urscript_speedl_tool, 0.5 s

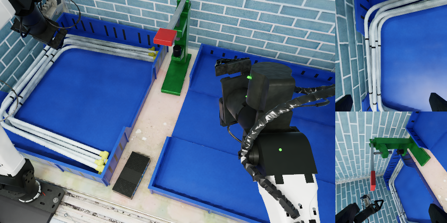R 118 451 354, -19 44 88, 17 89 -41, 94. L -389 552 613, -18 90 40, 90 31 -30, 93. Camera 800, -1 85 52, 100 1 0

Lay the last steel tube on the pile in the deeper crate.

speedl(in_tool([0.000, 0.000, 0.000, 0.00, 0.00, 0.00]), a=5) # right
rq_move(0) # right
speedl(in_tool([-0.001, 0.003, -0.008, 0.00, 0.00, 0.00]), a=5) # left
rq_move(1) # left
